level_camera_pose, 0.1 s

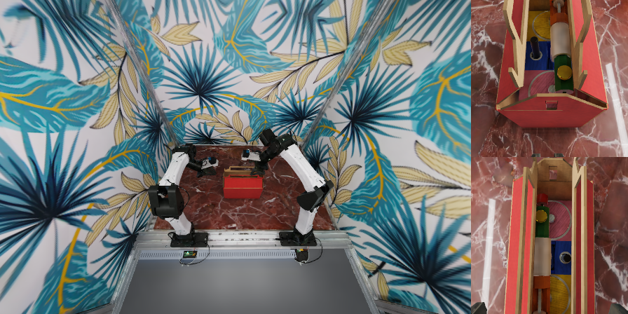R 97 600 409, -55 83 -2, -2 1 100, 80. L -115 665 412, 76 65 0, -1 1 -100, 9. Camera 890, 1 78 63, 100 -2 0
R524650352445583498498501600080 L471666353576565500499501400009

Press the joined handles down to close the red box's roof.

R525651353447585500500500600080 L471666353576565500499501400008
